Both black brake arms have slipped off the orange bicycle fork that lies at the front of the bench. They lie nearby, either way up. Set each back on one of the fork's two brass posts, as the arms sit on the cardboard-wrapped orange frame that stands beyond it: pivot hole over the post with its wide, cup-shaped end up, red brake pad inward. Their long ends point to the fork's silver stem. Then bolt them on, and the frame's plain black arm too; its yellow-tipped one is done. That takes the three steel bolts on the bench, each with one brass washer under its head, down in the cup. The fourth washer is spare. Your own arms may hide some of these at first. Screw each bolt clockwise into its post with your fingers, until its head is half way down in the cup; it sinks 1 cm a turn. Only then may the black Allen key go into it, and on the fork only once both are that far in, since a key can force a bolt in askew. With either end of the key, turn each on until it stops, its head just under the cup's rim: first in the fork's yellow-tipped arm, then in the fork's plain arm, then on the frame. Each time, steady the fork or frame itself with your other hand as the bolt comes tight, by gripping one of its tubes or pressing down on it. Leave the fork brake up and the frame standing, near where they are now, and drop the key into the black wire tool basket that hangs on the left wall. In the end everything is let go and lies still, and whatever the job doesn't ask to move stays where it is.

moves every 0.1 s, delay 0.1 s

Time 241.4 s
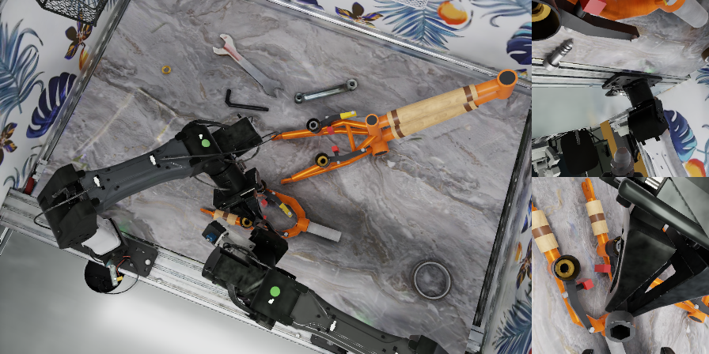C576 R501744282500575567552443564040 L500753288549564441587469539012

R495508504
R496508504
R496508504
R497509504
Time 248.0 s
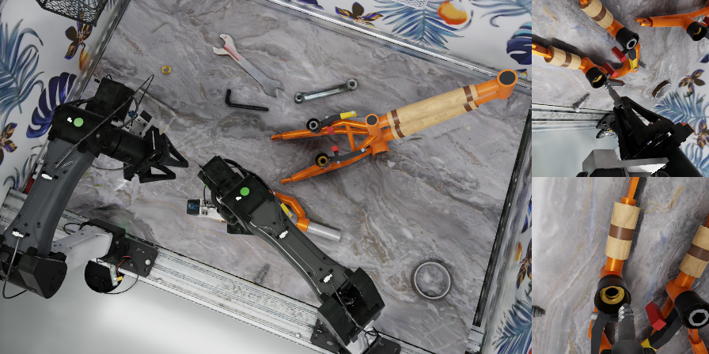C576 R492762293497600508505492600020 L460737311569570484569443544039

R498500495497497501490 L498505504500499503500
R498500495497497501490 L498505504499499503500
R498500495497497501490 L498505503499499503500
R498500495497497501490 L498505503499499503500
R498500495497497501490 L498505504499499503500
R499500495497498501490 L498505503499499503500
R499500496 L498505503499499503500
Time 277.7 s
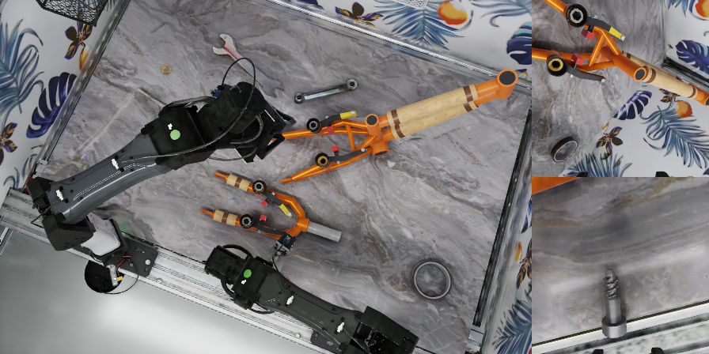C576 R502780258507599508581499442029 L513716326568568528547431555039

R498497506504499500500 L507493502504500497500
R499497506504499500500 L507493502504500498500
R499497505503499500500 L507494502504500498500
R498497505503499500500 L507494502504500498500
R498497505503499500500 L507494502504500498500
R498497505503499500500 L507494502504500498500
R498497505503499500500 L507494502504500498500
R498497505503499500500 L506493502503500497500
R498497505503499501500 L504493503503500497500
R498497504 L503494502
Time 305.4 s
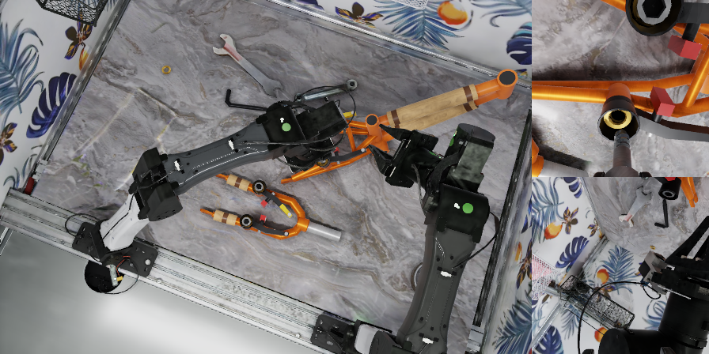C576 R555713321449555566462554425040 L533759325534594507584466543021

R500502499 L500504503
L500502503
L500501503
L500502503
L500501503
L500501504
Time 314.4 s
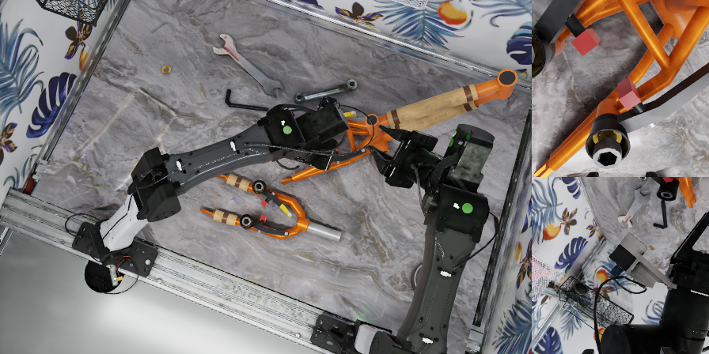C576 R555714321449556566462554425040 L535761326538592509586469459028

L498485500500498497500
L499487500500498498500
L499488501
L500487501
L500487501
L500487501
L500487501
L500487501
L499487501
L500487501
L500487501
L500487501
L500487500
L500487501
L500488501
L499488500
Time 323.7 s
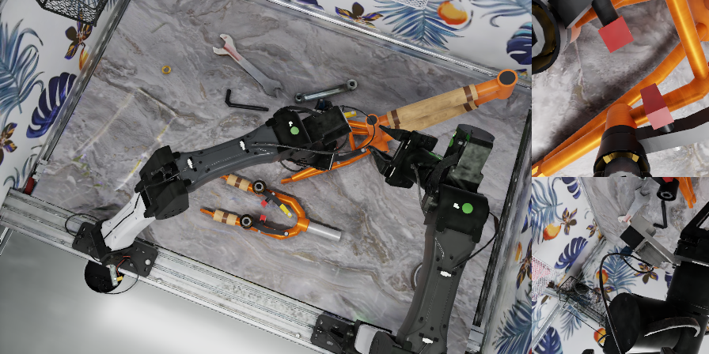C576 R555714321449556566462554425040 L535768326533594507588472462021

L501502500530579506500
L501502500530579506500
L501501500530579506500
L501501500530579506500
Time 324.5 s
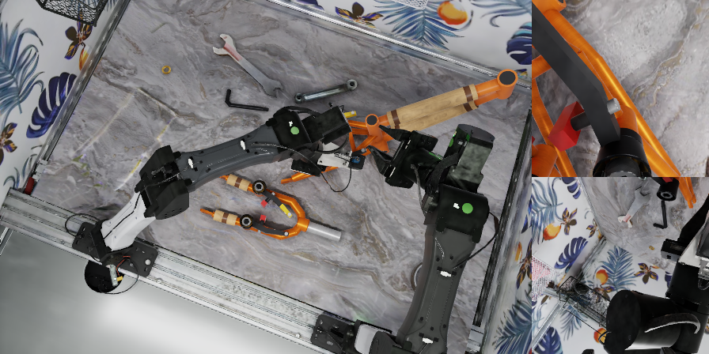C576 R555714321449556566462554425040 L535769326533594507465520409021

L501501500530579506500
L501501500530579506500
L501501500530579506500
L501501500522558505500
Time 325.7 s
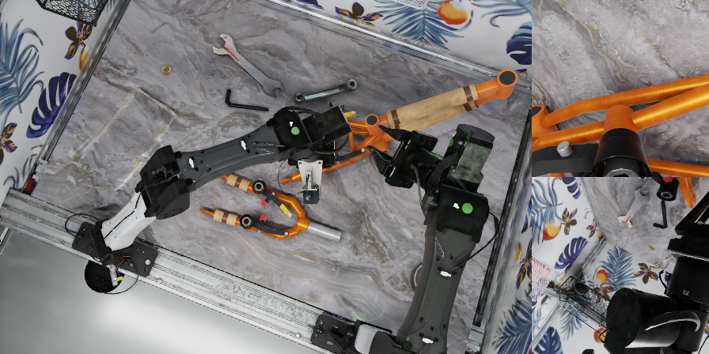C576 R555714321449556566462554425040 L535769327533594508406533507030

L501500498
L501500498
L501500498
L499497498
L498492498
L498485497499500498500
L498478497500499496500
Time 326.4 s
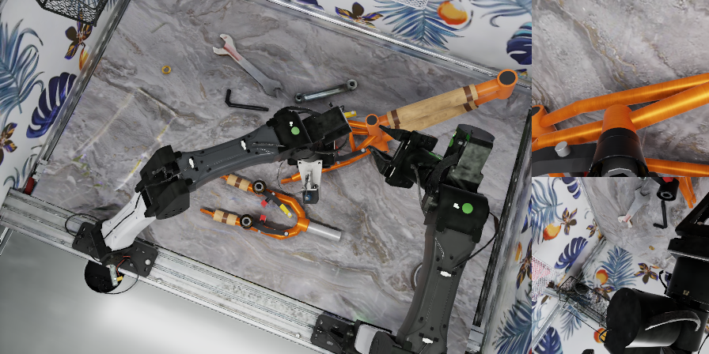C576 R555714321449556566462554425040 L535770327532594508405532507028

L500472498500498494500
L500468498501498493500
L500458497501498491500
L500449497502497489500
L501455497501497490500
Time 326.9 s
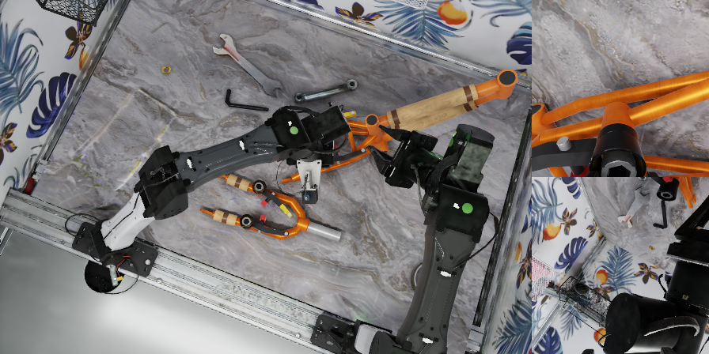C576 R555714321449556566462554425040 L534768327533594508406532507028

L502464497501497491500
L503477497500498494500
L503483497500498495500
L503486498500499496500
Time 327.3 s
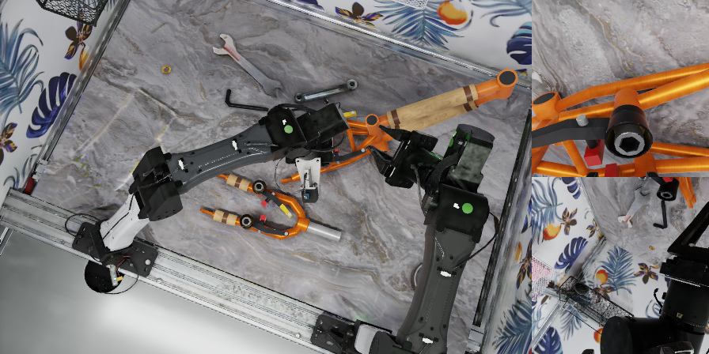C576 R555714321449556566462554425040 L534763326536593510407536506028

L503489498499499496500
L503490498499499497500
L503490497499499497500
L503490497499499497500
L504490498499499496500
L504490498499499496500
L504490498499499496500
L504490498500499496500
L504490498499499496500
L504490498500500497500
L503490498500500497500
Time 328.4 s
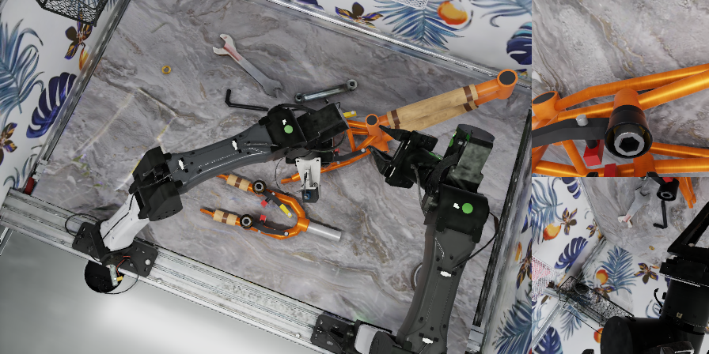C576 R555714321449556566462554425040 L534763326536593510407536505028

L503490498500500497500
L503490498500500497500
L503490498500500497500
L503490498500500497500
L503490498491479494500
L503490498482458492500
L503491498475442490500
L503491498471434490500
L503491498470430489500
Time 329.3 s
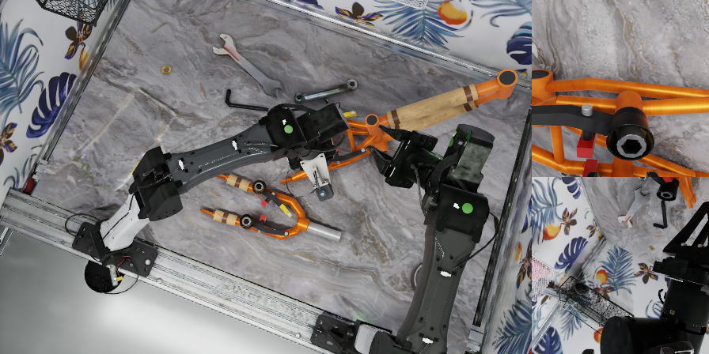C576 R555714321449556566462554425040 L534763326536593510411537473028

L503491498469428489500
L503491498468426489500
L503491498468426489500
L503491498468426489500
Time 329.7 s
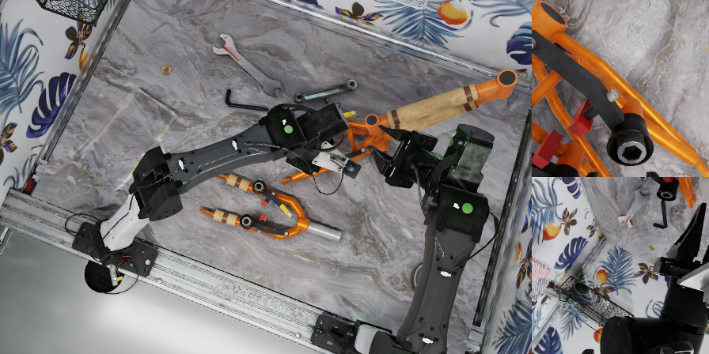C576 R555714321449556566462554425040 L534763326536593510454527415028

L502491498468426489500
L502491498468426489500
L502491499469425489500
L502491499469425489500
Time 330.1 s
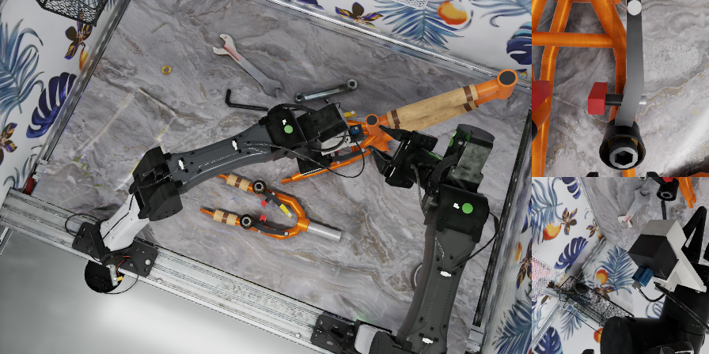C576 R555714321449556566462554425040 L535763326536593509534496406028

L502491499469425489500
L502491499469425490500
L501491499469426490500
L501491499478446492500
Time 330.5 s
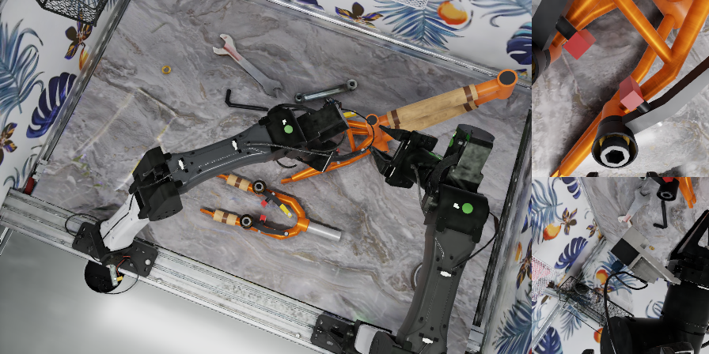C576 R555714321449556566462554425040 L535763326536593509585470457028

L501491500488467494500
L501491500495483496500
L501491500499492497500
L501491500501496497500
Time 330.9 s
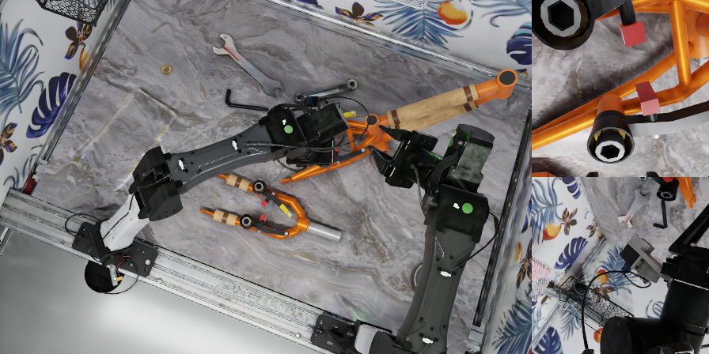C576 R555714321449556566462554425040 L535762326537593508593463495028

L501491500501498498500
L501492500502499498500
L501492500502500498500
L501492500502500498500
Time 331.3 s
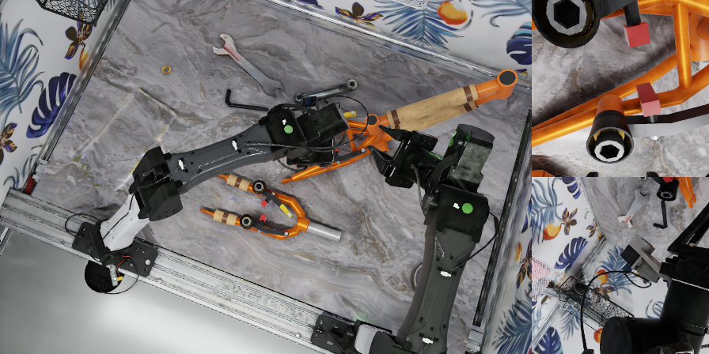C576 R555714321449556566462554425040 L535762326537593508593463498028

L501492500502500498500
L501492500502500498500
L501491500503501498500
L501492500503501498500
R498503499501497498487 L497492503504504499500
R496505498502494496487 L493493507505508500500
R492511495505488492492 L485495514508514502500
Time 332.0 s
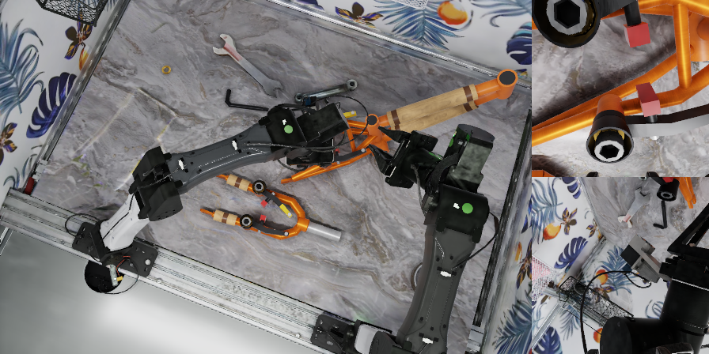C576 R555714321449556566463554425032 L535762326537593508593463497028

R488516492506483489500 L477497520510520504500
R484519489507479487500 L471499524511524505500
R481517488508476486500 L470499524512527505500
R479517487508475486500 L470500521512529506500
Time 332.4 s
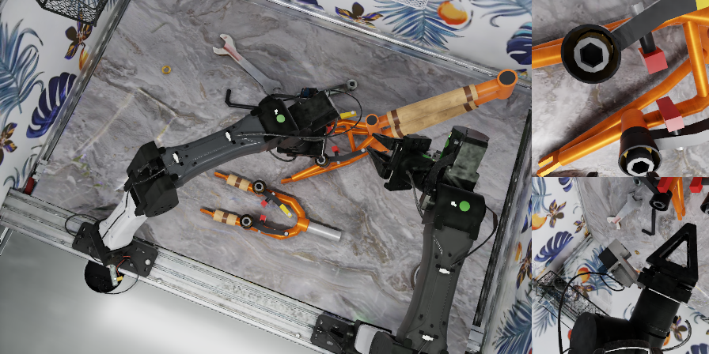C576 R554718320447558563476560424028 L531763331535593508593466484028

R480519487508475486500 L472500520512530506500
R480521487507475486500 L472500519511531506500
R481522487507475486500 L471501520510531506500
R482522488507475486500 L469501520510531506500
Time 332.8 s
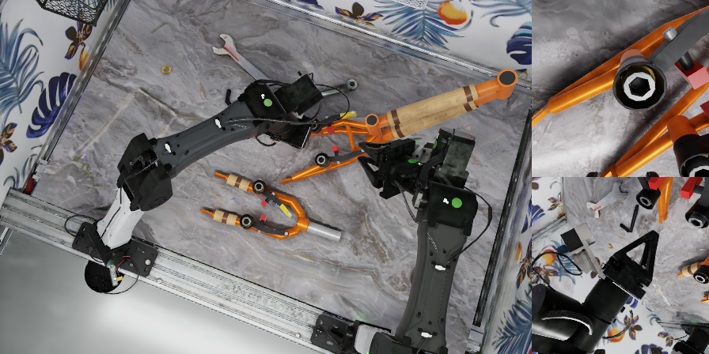C576 R549723316443561554505569428028 L521765339531595508586475456028

R483524488507475485500 L469501519509531506500
R484525488507476485500 L469500518509532505500
R485527489506476484500 L470500518509532505500
R486527489506477484500 L470501517508532505500
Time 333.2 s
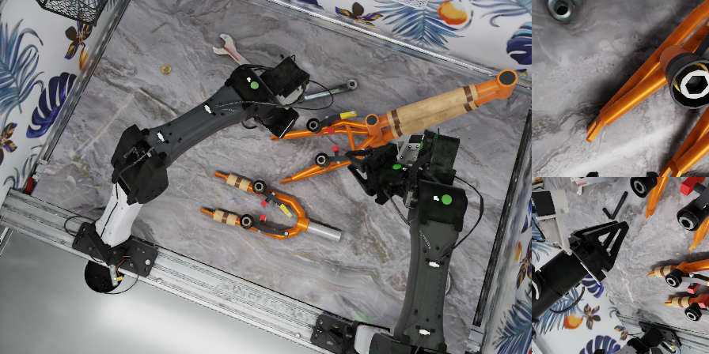C576 R544727313440565546531572439028 L512767347528596506573483433028

R486526489506477484500 L470501517508532505500
R487527489506477484500 L471502517507533504500
R487526489506477484500 L471503517506533504500
R488526489506477483500 L471505517506533504500
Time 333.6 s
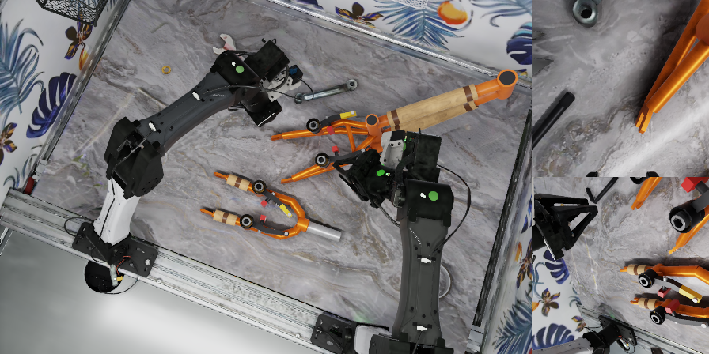C576 R540732310440570540551571452028 L505768353526596505556489418028

R487526488506477483500 L472506518505533504500
R488526488505477483500 L473507518505533503500
R489526488506477484500 L474509519504533503500
R489524488506477484500 L474513519503533503500
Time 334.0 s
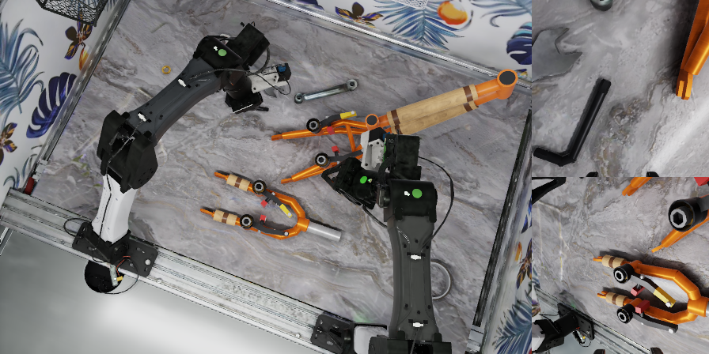C576 R535739307444577531573563473028 L494768361525597504528497404028

R489525488506477484500 L475515518502533503500
R489522490508477483500 L480519514502530503500
R490522490508478483500 L485523510501527502500
R490521491509478484500 L495531503500520502500
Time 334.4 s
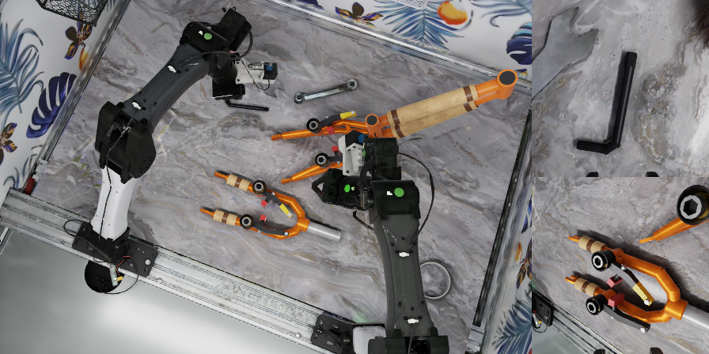C576 R531745304449582525584554492028 L487770368523597502506500400028

R490518491509478484500 L503538499499514501500
R491516492510478484500 L505532498498509500500
R491515492511478484500 L504524497498506500500
R491516491511478484500 L504515497499505500500
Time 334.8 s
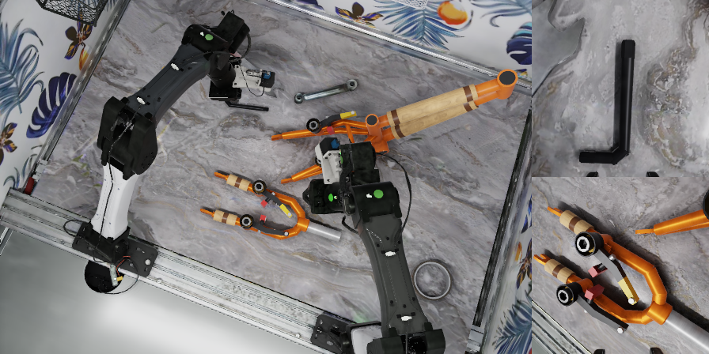C576 R527752300458589520590539518028 L485777369522598499491501400028

R491516492510478484500 L503512496498504500500
R491516493510478484500 L502511495498503500500
R491516494510478484500 L502511495498503500500
R492517493510478484500 L502511494498503500500
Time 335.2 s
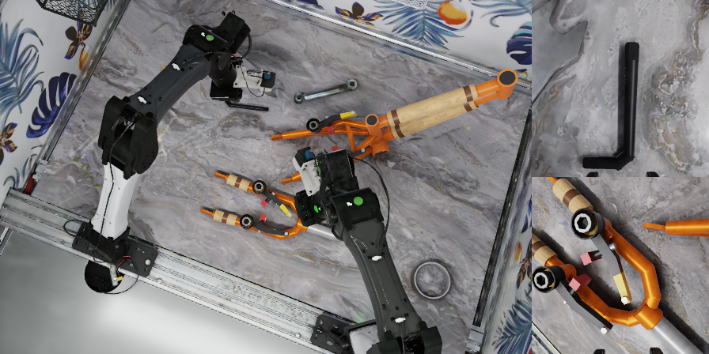C576 R523757297467592519588523541028 L485778370522597500491502400028

R492516493510478484500 L502510494497503500500
R493518496509481487500 L502509494497503500500
R494518499508485489500 L502509494498503500500
R496515501506490492500 L502509494498503500500
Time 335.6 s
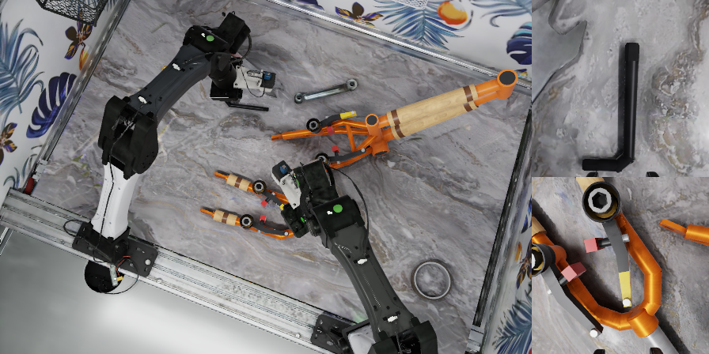C576 R520763295475595519580509559028 L485778370522597500491502400028

R497513504505494495500 L502509494498503500500
R497512505503497497500 L501508494498503501500
R498513504501498498500 L501508494498503501500
R497514503 L501507495498503500500
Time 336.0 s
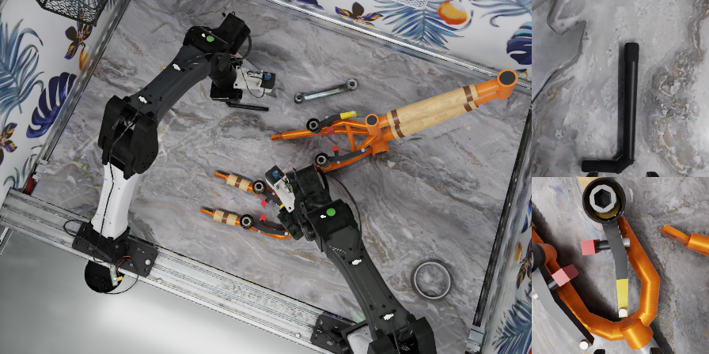C576 R519766296478595523576502565028 L485779370522597500490502400028

R496516501 L501507495498502500500
R496517500 L501507495498502500500
R496516500 L501507495498502501500
R497513500 L501506496498502500500
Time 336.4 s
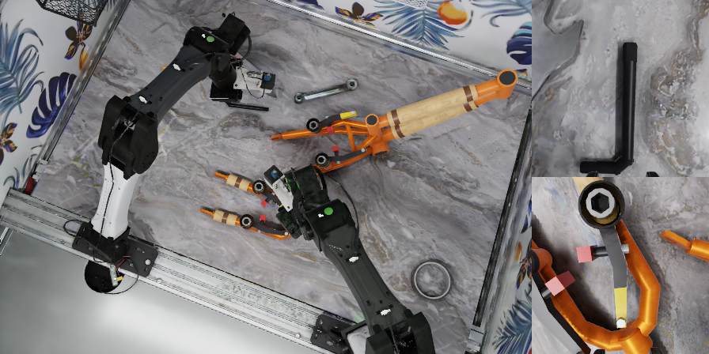C576 R518769296478595524576501565028 L485779370522597499490502401028

R498510499 L501506496
R499509498 L501505496
R499508498 L502505496498502501500
R499508497 L502505496498502501500
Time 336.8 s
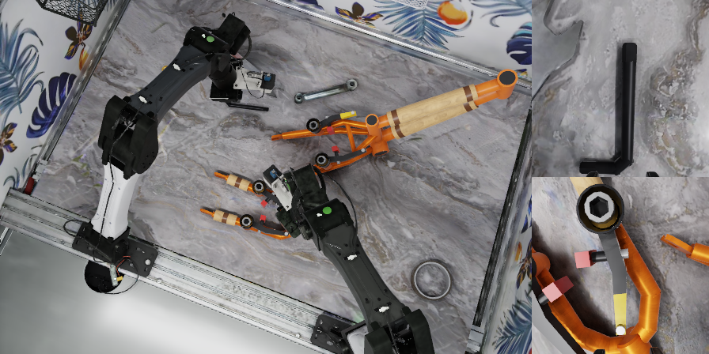C576 R518770297478595524575501566028 L485779370523597499490502401028

R499508497 L501505496
R499508497 L501505497
R499508497 L501505497
R499508497 L501505497
R499508497 L501505497
R500507497 L501505497
R500505498 L501505497
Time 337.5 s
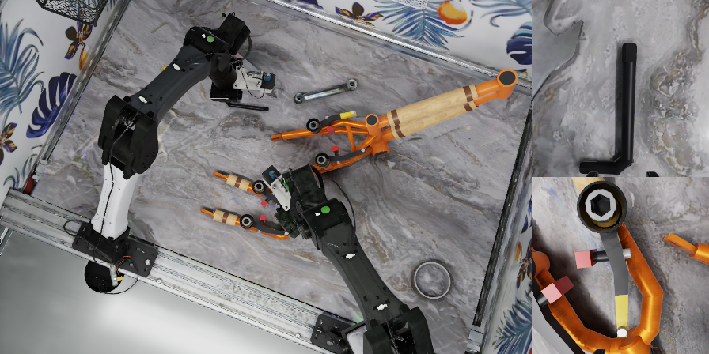C576 R518771297479595523575501566028 L485779370522597499490502401028

R500502499 L501505497
L501503498
hold
hold
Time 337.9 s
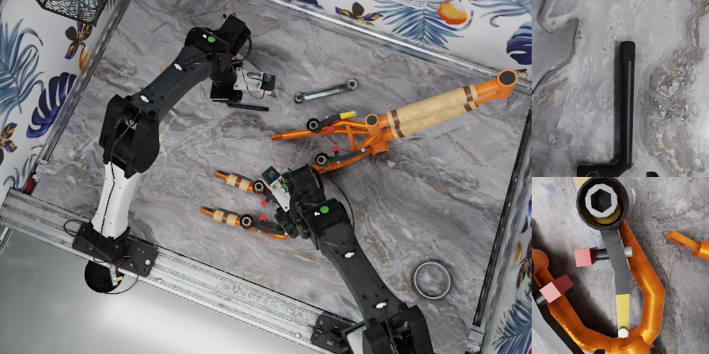C576 R518772297479595522575501566028 L485780369522598498489501401028

hold
R499505500
R497509502
R495516504500499500500
R493521507
R492521508501499500500
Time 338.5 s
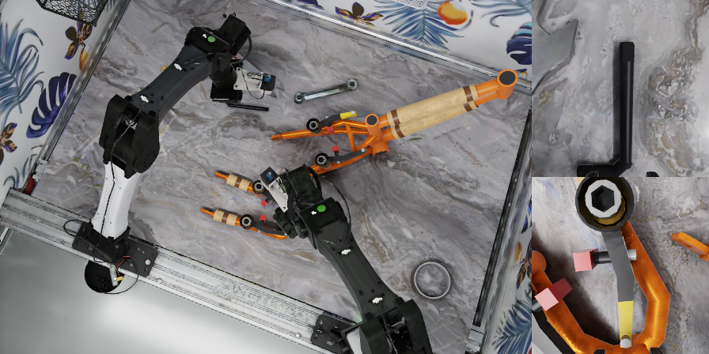C576 R517776297480596521575501567028 L485780369522598498489500401028

R492518509
R494512509503498501500
R497509509503497501500
R501505509502493501500
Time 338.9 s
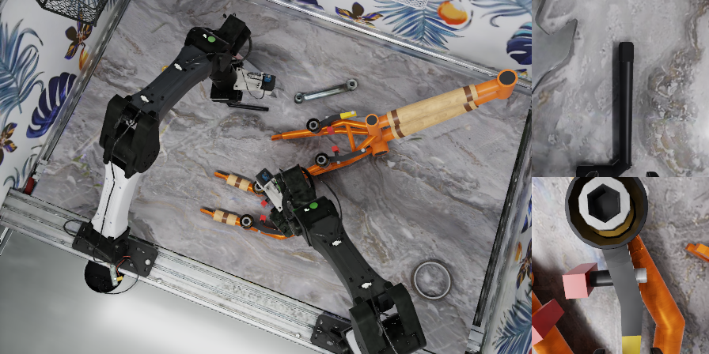C576 R515782298480596521573501568028 L485780369522598498489500401028

R503502511502490501500
R505499511501487501500
R505496513501485502500
R503493514501483503500
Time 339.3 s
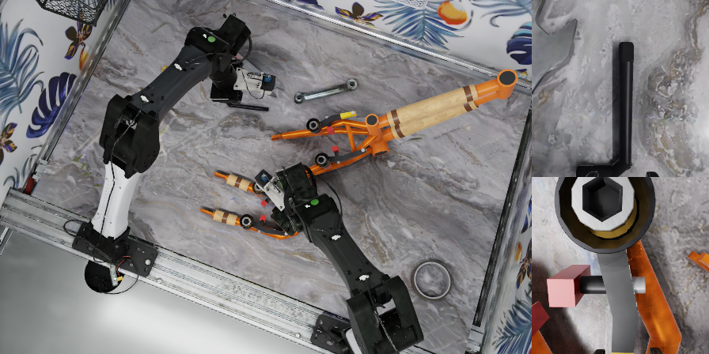C576 R516785300480596519567499575028 L485780369522598498489500401028

R501492513501481503500
R501493511500481503500
R501494509500482502500
R500494506499485502500
